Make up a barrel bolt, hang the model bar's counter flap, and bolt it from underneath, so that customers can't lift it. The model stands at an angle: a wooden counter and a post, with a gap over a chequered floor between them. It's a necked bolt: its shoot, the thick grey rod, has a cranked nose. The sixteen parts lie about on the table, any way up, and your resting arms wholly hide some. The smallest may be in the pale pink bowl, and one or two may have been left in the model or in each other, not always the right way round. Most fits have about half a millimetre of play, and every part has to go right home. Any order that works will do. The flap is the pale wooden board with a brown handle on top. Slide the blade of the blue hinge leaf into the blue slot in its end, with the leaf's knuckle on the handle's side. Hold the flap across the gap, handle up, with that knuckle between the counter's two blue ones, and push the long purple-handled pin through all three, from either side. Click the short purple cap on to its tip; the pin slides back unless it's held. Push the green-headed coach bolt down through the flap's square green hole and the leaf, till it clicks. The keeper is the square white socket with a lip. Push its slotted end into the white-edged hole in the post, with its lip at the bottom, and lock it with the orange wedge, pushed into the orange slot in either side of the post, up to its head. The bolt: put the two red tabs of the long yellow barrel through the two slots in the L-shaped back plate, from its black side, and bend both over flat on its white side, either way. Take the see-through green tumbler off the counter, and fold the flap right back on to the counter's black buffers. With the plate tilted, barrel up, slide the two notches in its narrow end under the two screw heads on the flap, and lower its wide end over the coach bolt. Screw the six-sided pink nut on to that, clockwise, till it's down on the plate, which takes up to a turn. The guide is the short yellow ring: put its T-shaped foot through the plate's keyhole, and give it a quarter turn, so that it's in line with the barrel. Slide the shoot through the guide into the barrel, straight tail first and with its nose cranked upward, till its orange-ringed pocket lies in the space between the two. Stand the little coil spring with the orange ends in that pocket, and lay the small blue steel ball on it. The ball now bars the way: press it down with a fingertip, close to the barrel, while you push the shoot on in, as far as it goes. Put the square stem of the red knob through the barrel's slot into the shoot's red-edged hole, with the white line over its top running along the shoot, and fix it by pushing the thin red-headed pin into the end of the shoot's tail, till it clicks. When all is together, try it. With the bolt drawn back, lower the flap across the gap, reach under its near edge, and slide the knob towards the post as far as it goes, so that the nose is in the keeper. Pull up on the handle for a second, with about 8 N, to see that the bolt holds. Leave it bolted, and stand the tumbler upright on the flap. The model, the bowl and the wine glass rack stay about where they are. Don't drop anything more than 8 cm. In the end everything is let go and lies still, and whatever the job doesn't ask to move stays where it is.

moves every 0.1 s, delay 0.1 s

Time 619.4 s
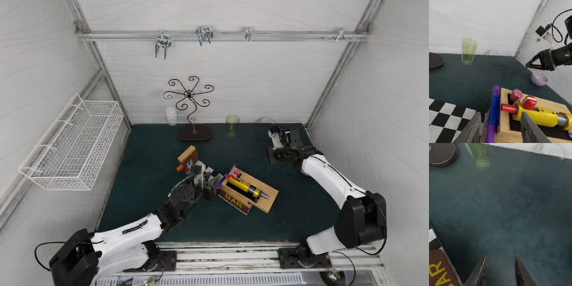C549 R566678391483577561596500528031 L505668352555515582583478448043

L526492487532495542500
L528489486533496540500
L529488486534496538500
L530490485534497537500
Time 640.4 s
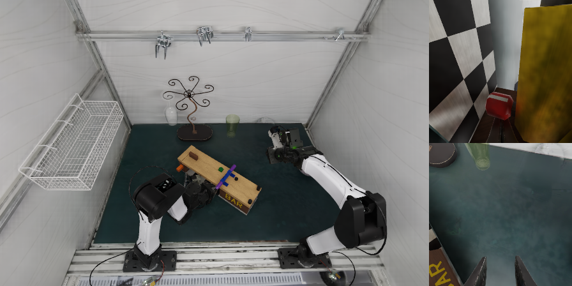C549 R566678391483577561596500528031 L509713365567532567522405523000

L493504509
L490504511
L488505513500497501500
L487505514500496502500
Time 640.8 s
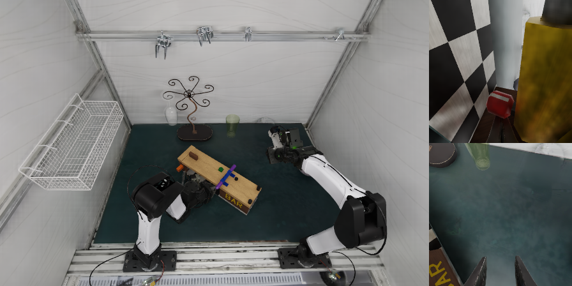C549 R566678391483577561596500528031 L508712365570531564521405523000

L489505513500496502500
L490505512500497502500
L490505512
L490505512
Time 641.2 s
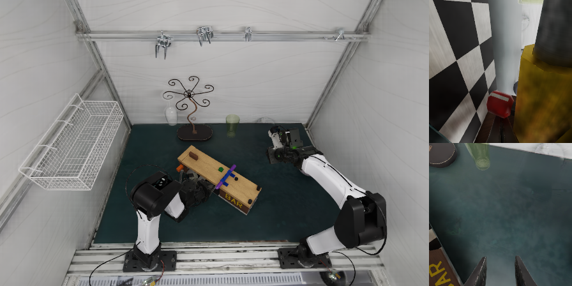C549 R566678391483577561596500528031 L505712367569531566521405523000

L493505510
L496505508
L498505507
L498505507
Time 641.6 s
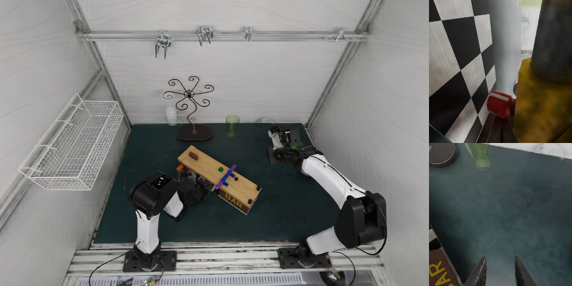C549 R566678391483577561596500528031 L503712369568531566521405522000

L498505507
L497505506
L496504505
L495503504
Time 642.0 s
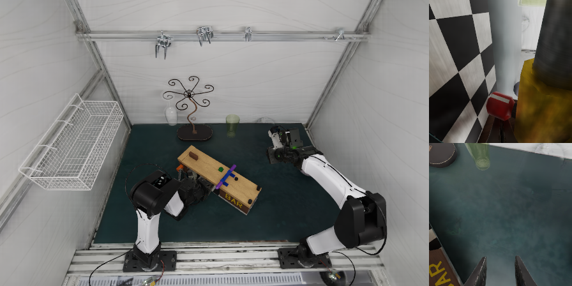C549 R566678391483577561596500528031 L504713369569531565522405522000

L496503503
L496503503
L496503503
L496503503
L496502503
L497502502
L497502502
L497502502
L497502502
L497502502
L497502502
L497502502
L497502502
L497502502
L497502501
L497502501
L497502501
L496502502
L495502503
L493502504
L492502505
L493502505
L493502505
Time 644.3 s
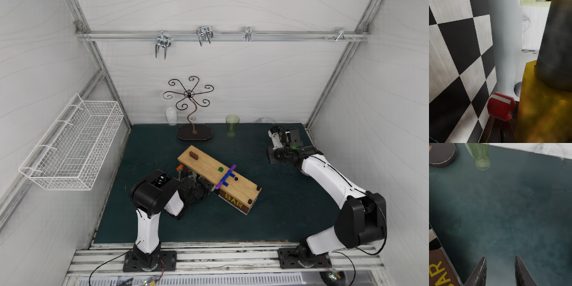C549 R566678391483577561596500528031 L504713370569532565522405522000

L493502505
L493502505
L493502505
L493502505
L493502505
L493502505
L493502505
L493502505
L493502505
L493502505
L493502505
L493502505
L493502505
L493502505
L493502505
L495499497500499500500
L496497489500501500500
L490495485
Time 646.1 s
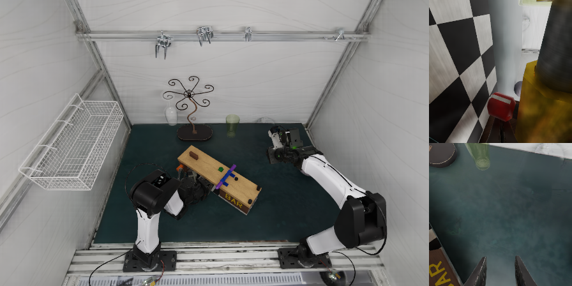C549 R566678391483577561596500528031 L503714369568533565523406524000

L488488483
L496478481505505496500
L511476478505511495500
L517479475505514495500
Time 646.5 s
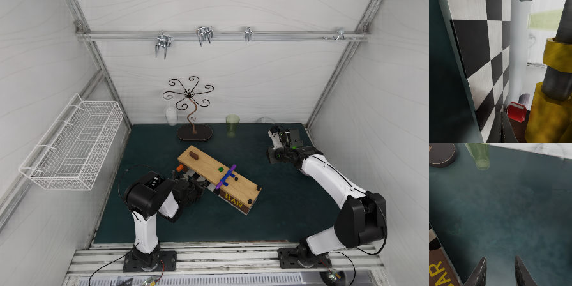C549 R566678391483577561596500528031 L493716370559538572524407529000

L518479475505515494500
L516480474504515494500
L517479474504515494500
L518478474505516494500
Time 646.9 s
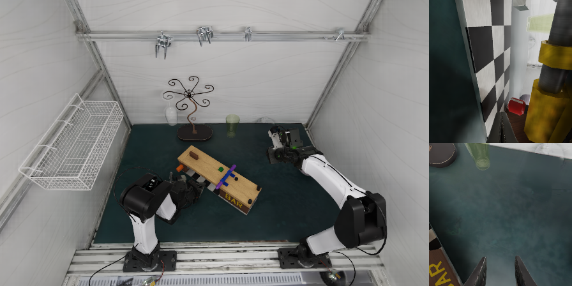C549 R566678391483577561596500528031 L490715368557538573524407530000

L519479473504516494500
L520482474504516494500
L522483476504517494500
L524483478504517494500
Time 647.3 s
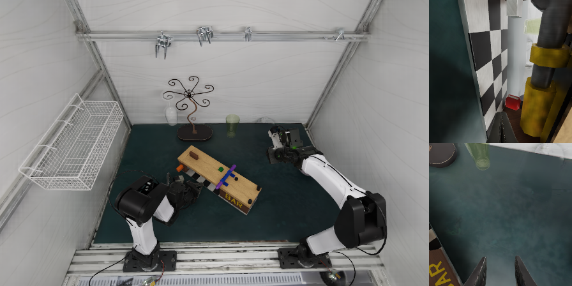C549 R566678391483577561596500528031 L488714367556537574523407529000

L525483479504517494500
L526483478504517494500
L526483478504517494500
L524484480504516494500
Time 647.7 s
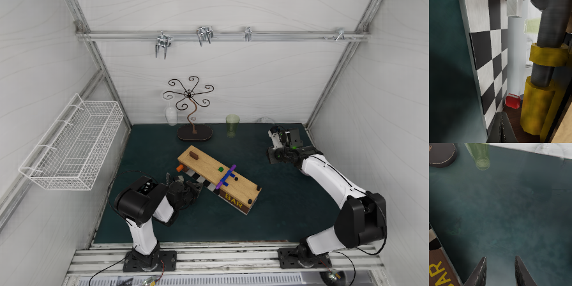C549 R566678391483577561596500528031 L489713366557537573523407529000

L521487484503514495500
L517491487502511496500
L512494491501508497500
L508497493500506498500
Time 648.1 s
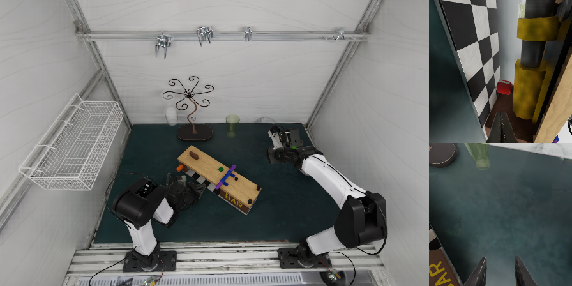C549 R566678391483577561596500528031 L493710363565533569523406524000

L504499496500503499500
L501500498
hold
hold
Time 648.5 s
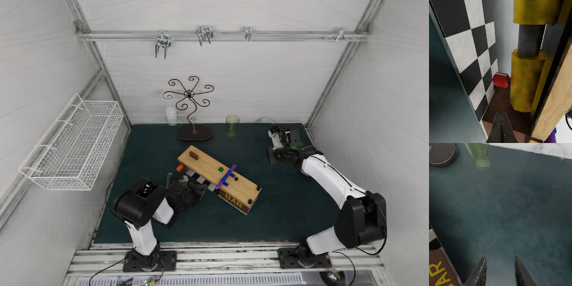C549 R566678391483577561596500528031 L494709361568532566522405523000

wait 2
L477508506500502512531
L454515510500504523531
L435516505498507529519
L432519494495512531500
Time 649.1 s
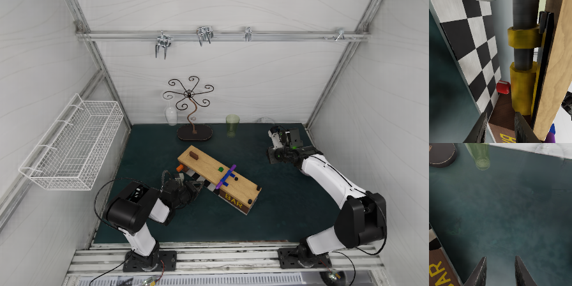C549 R566678391483577561596500528031 L485708364564536568532407519030

L440517470491517527500
L446513454488519522500
L459500440490520513500
L470488434492519506500
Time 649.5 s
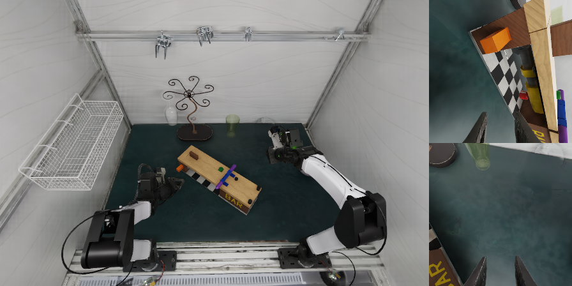C549 R566678391483577561596500528031 L461706362555551566557419515030

L486483435490517500500
L498480440487515497500
L509491456474510499500
L512501470463505502500
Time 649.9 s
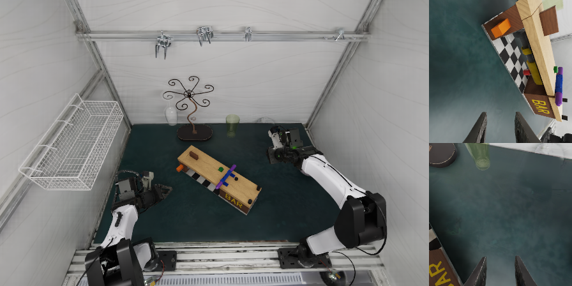C549 R566678391483577561596500528031 L452699349558557558565425510030

L511511482455499510500
L504518488451494517500
L497517491453488526500
L492515493456484533500
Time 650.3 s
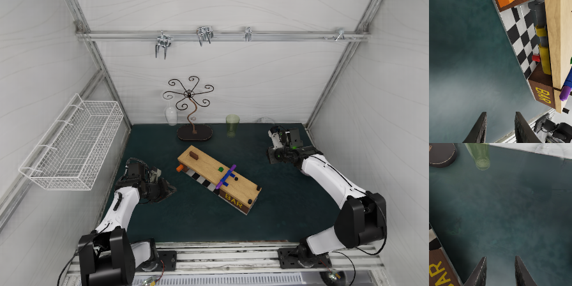C549 R566678391483577561596500528031 L457699347554578532573438529030

L489510495463482540500
L487506497468481545500
L487499501478480549500
L487493504486480553500
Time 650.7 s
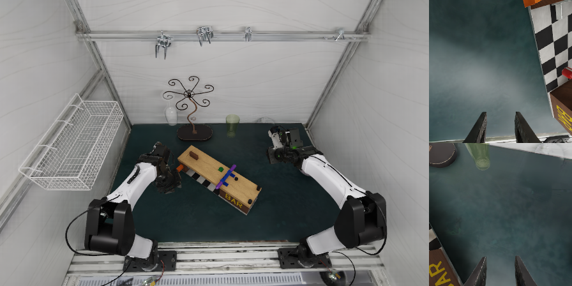C549 R566678391483577561596500528031 L461699352522597510585476547030

L492484508497482554500
L495478511505484554500
L502471514515488551500
L508466516522491549500
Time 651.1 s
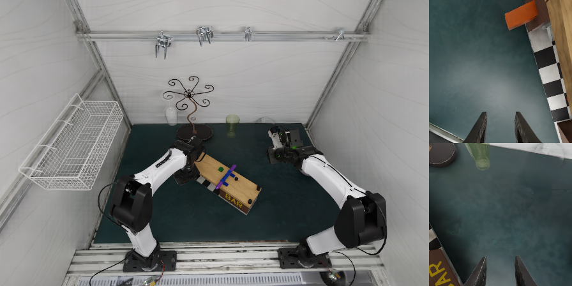C549 R566678391483577561596500528031 L469695359478597511583512555030

L513464519526492541500
L516463523528493534500
L502473537520485516500
L491481549512479500500
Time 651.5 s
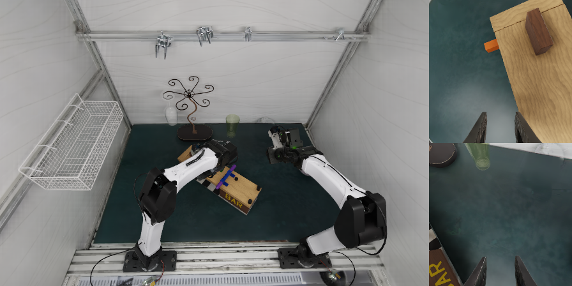C549 R566678391483577561596500528031 L483687368452581533576520562030

L479489561506475487500
L474496563502475480500
L480504536497484487500
L489511509493492495500
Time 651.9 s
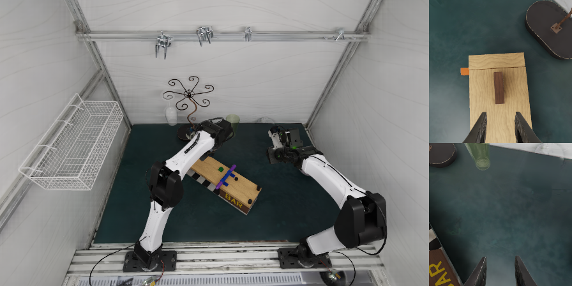C549 R566678391483577561596500528031 L481680391459584536561495579030

L495515491490497501500
L498513487491499503500
L495511489492498504500
L493510490493498505500
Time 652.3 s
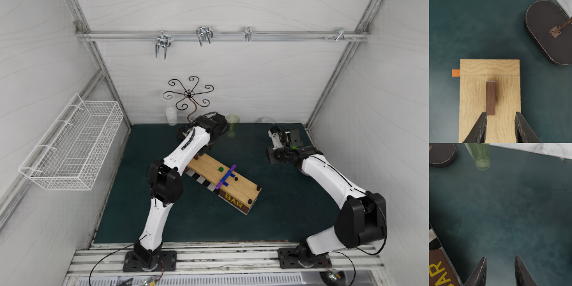C549 R566678391483577561596500528031 L480681393464587534558493581030

L493509492494498505500
L494505493496499504500
L495501495498499503500
L497498498
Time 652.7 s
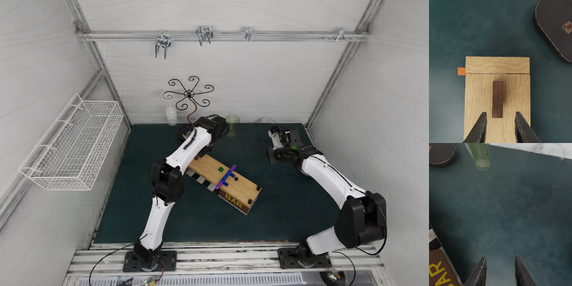C549 R566678391483577561596500528031 L479684391461587528557499582030

L498498499
L498498501
L498499501
L499499502
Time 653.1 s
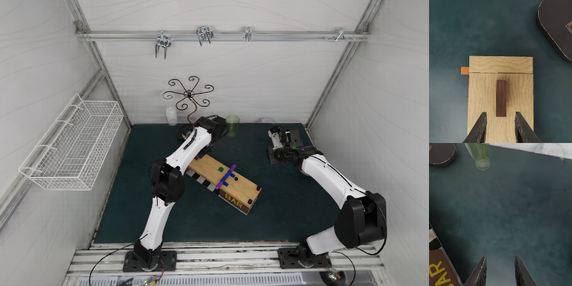C549 R566678391483577561596500528031 L479684390460587527557500582030

hold
hold
hold
hold
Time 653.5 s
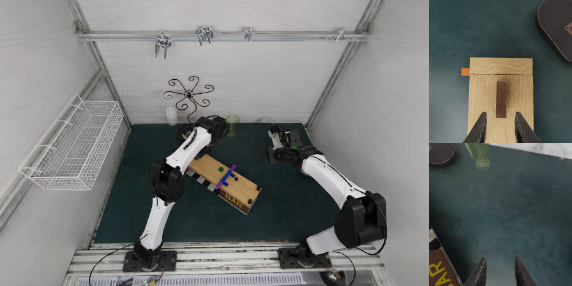C549 R566678391483577561596500528031 L478684391459587528557500582030

L497509503
L494519505500501499500
L491525507
L492518510502502498500
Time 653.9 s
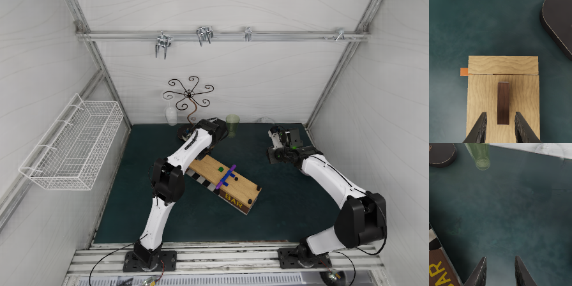C549 R566678391483577561596500528031 L478690390457587525557504582030

L494503512505501496500
L495496512506501495500
L494498510504501496500
L495498507503500497500
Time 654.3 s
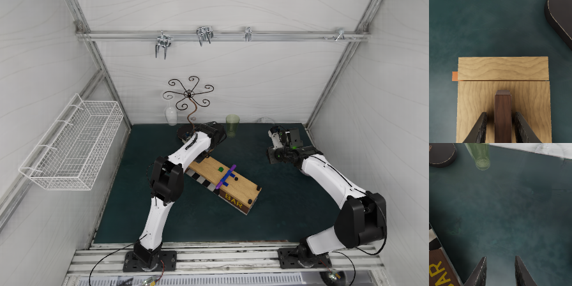C549 R566678391483577561596500528031 L476695392457587526558504582030

L495498506502500497500
L496497503502500497500
L496497502
L496497502501500498469
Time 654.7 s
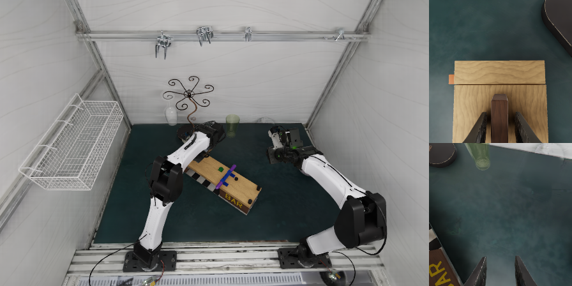C549 R566678391483577561596500528031 L476695393458586528558502581030

L496497502501500498469
L497497501500500498487
L497497501500500498487
L497497501500500498487
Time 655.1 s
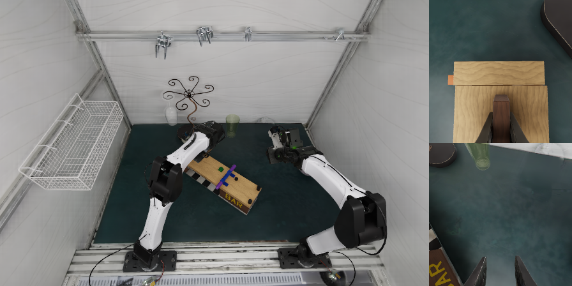C549 R566678391483577561596500528031 L476695393458586528558501581014

L497497501
L497498501
L497494501
L497491502502499499490
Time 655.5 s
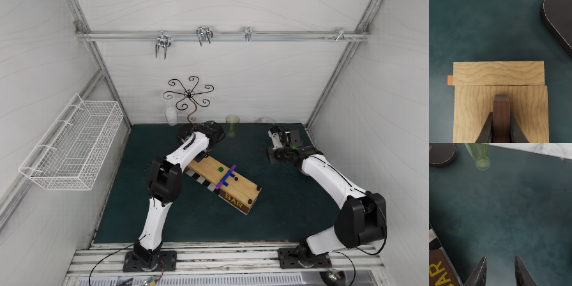C549 R566678391483577561596500528031 L476695393459587529559501581014

L497488503
L497485503503499500490
L496482504504499500490
L496479505505499501490
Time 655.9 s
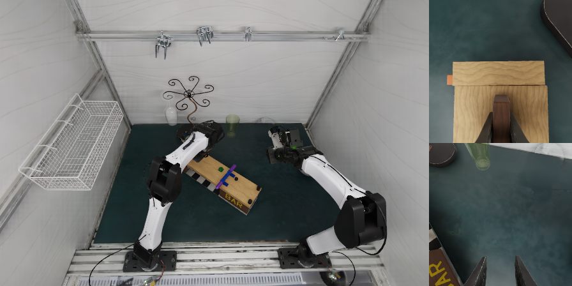C549 R566678391483577561596500528031 L476695393460587528559501581014

L496479505505499501490
L496480505506499501490
L496480505506499501490
L496480505506499502490
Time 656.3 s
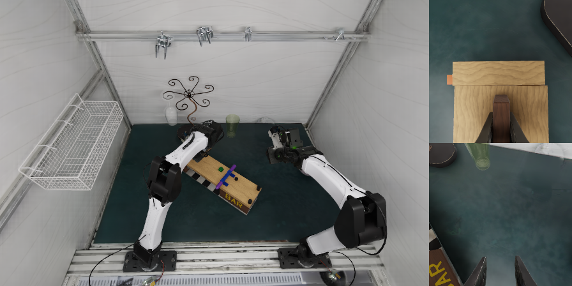C549 R566678391483577561596500528031 L476695393461588528559500581014

L496480505506499502490
L496480505506499502490
L496480505506499502490
L496480505505499501490
L496482505505499501490
L497484505505499501490
L497484505505499501490
